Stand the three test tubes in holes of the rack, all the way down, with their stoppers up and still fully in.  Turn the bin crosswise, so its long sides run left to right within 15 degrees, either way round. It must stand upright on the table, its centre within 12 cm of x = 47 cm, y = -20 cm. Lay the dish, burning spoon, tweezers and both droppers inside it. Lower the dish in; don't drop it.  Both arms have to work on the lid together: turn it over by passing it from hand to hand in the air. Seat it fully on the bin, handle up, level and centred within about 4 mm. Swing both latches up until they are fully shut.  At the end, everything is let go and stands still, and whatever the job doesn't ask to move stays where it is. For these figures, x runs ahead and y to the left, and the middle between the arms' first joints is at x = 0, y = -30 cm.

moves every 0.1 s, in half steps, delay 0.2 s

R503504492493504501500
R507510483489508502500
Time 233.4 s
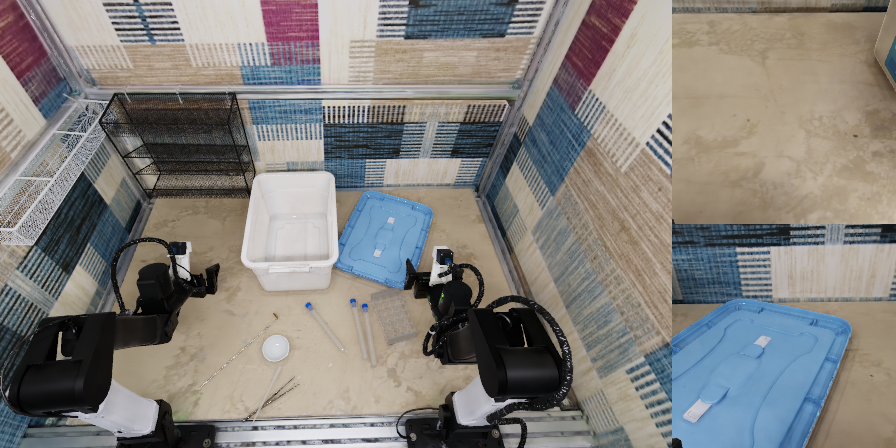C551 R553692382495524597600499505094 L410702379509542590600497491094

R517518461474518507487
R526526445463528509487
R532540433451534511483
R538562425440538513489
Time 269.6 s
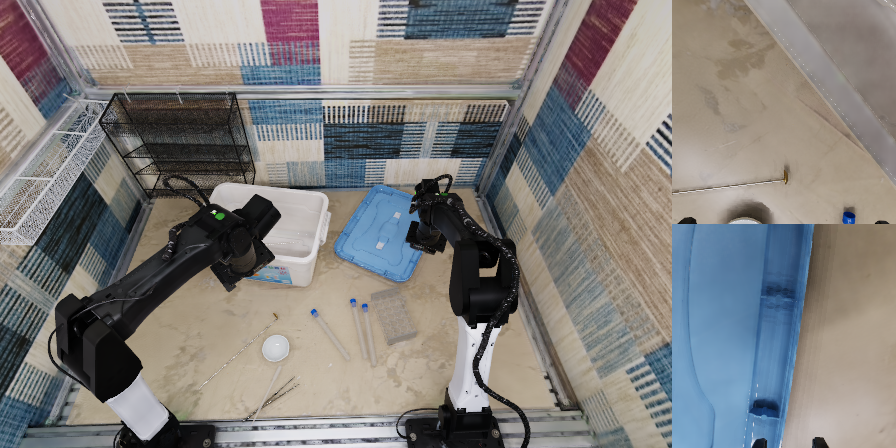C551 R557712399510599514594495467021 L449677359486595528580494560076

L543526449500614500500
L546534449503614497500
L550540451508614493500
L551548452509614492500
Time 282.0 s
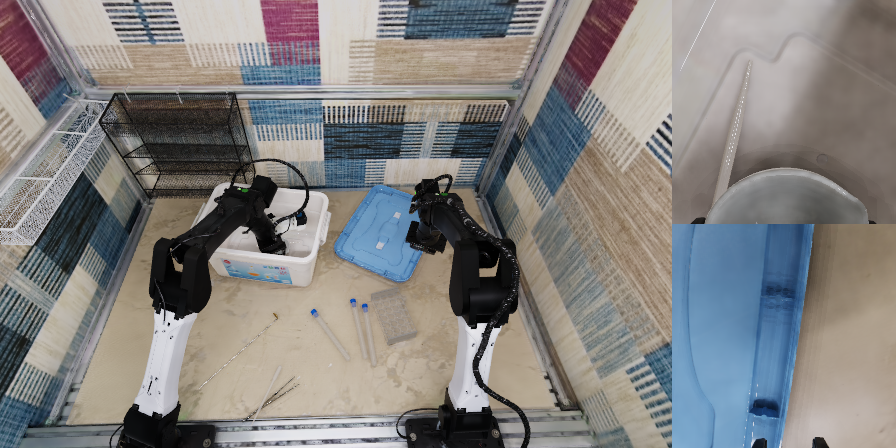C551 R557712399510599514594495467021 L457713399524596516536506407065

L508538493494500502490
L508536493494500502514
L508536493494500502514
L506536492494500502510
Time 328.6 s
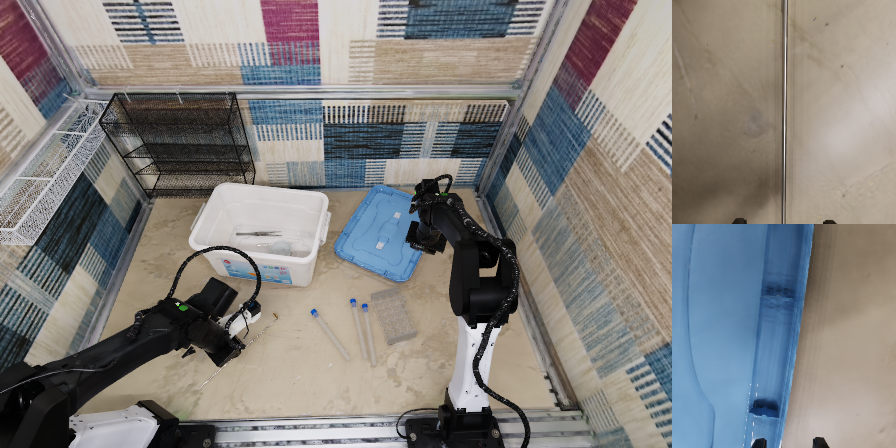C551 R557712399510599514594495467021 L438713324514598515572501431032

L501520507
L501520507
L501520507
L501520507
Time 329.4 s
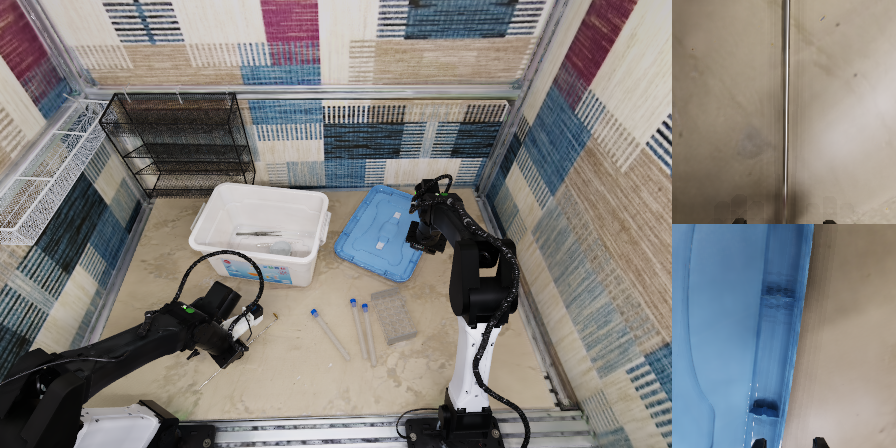C551 R557712399510599514594495467021 L439718325514598515572501431032

L502520506
L502520506
L502520506
L502520506
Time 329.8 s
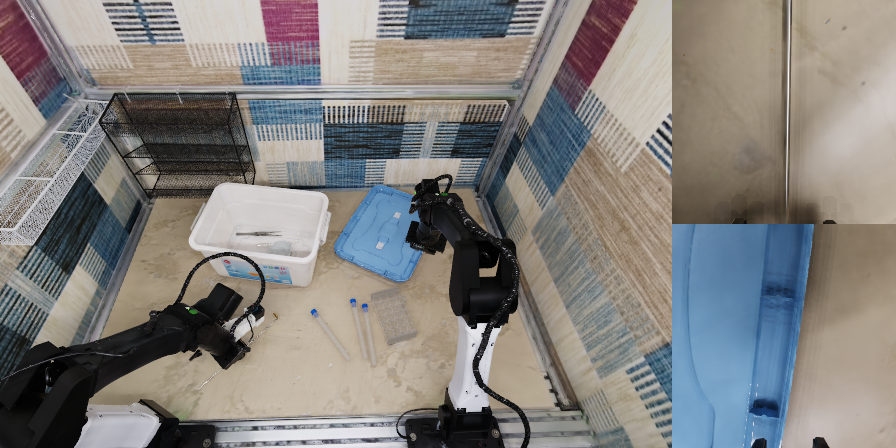C551 R557712399510599514594495467021 L439721325514598515572501431032

L502520506
L500500500
hold
hold
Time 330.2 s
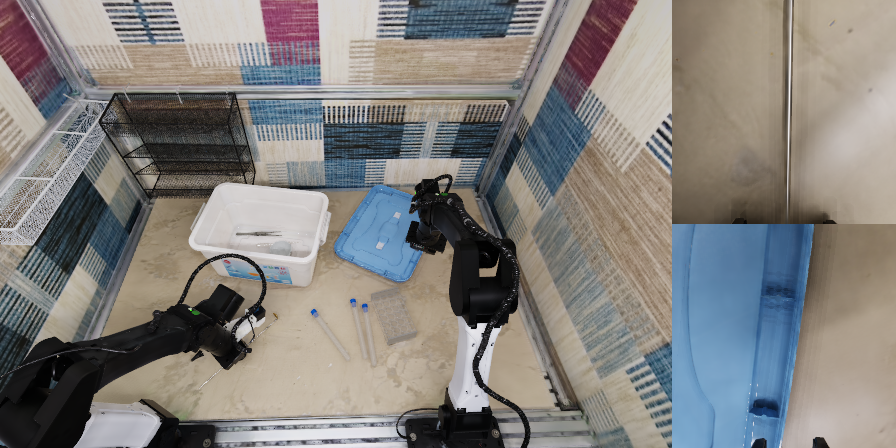C551 R557712399510599514594495467021 L439722326514598515572501431032

hold
L499502498500500500479
L499502498500500500479
L499502498500500500477
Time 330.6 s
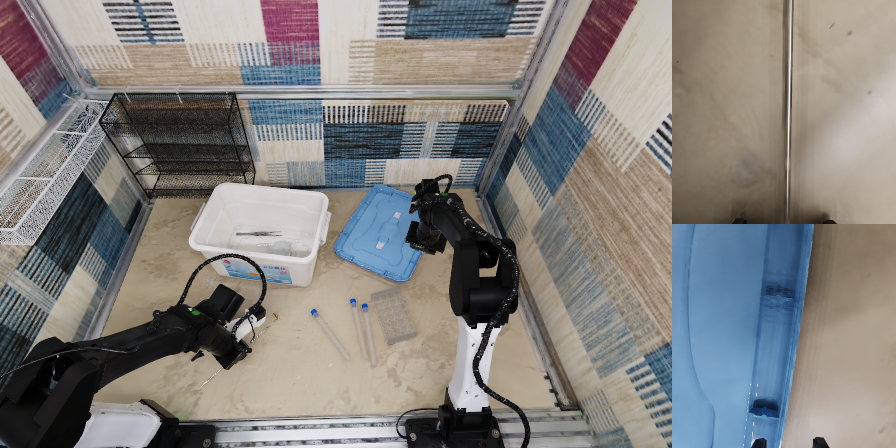C551 R557712399510599514594495467021 L439722326514598515572501431028

L500502500500500500487
hold
hold
hold
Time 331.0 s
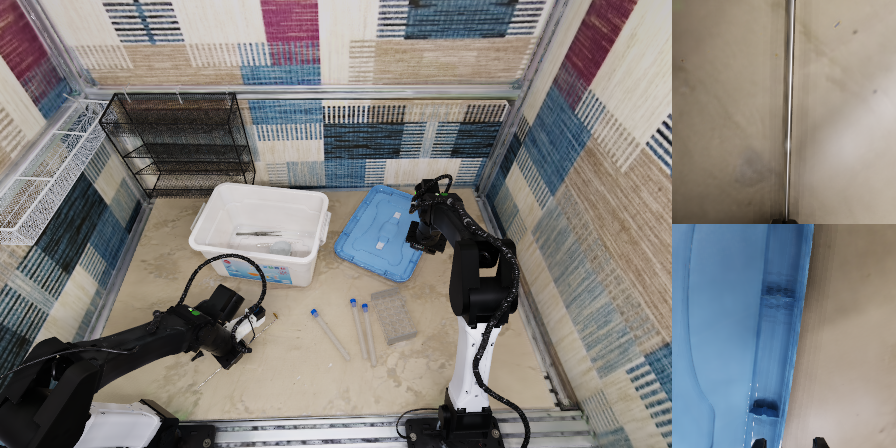C551 R557712399510599514594495467021 L439722326513598516572502431002

hold
L500486497
L497472497
L490448501
L485426508
L483424514
L481436511
L484462500496506501499
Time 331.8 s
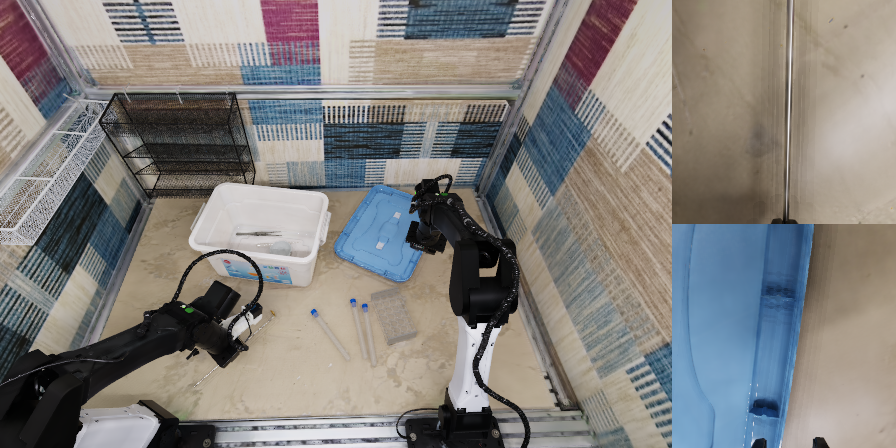C551 R557712399510599514594495467021 L438716326513598517573502431002

L489474496494506500499
L497480500496506498499
L501480504
L505482506
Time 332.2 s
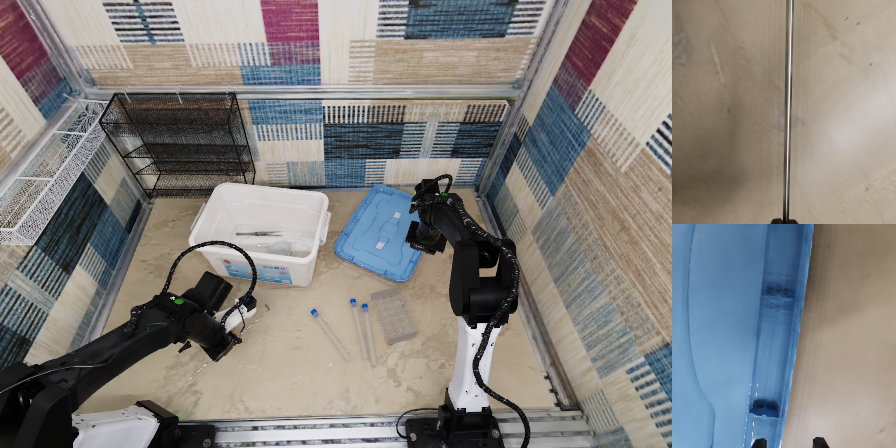C551 R557712399510599514594495467021 L435711326512598516573502431002

L507484508
L505484509
L505484509
L505484509
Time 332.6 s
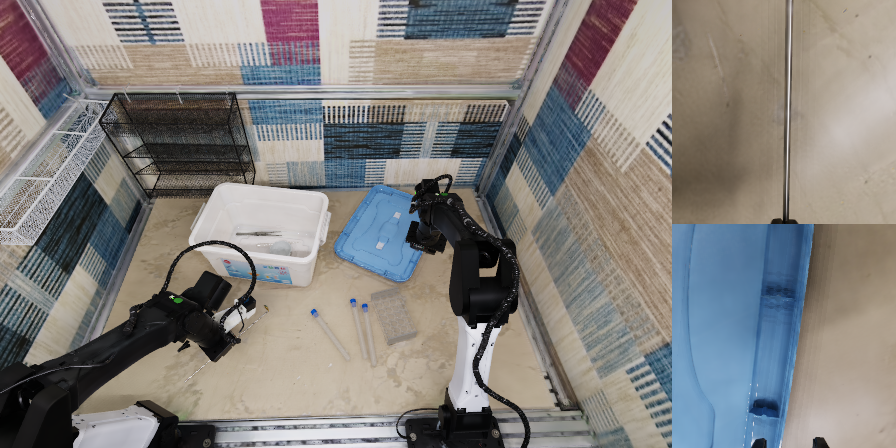C551 R557712399510599514594495467021 L435711326511598515572502431001

L505484509
L505484509
L505486509
L504490505
L501496502
hold
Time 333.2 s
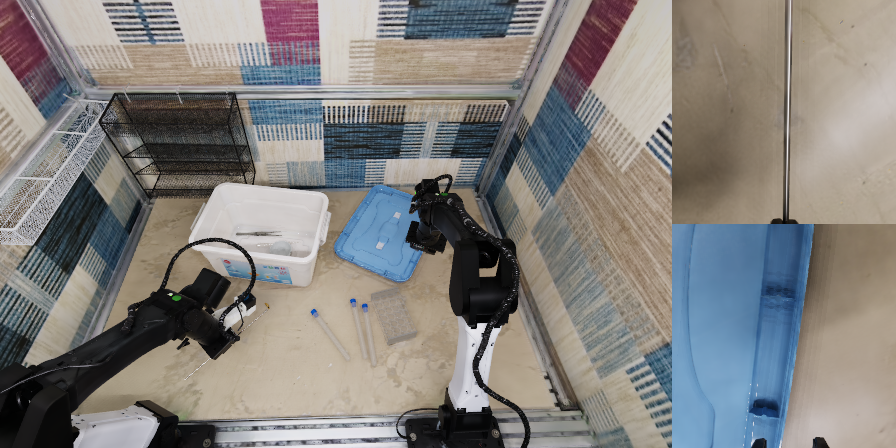C551 R557712399510599514594495467021 L435709327513598515572501430002

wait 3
L500482500
L500468500
L500434503506504500499
L498410501507508502499
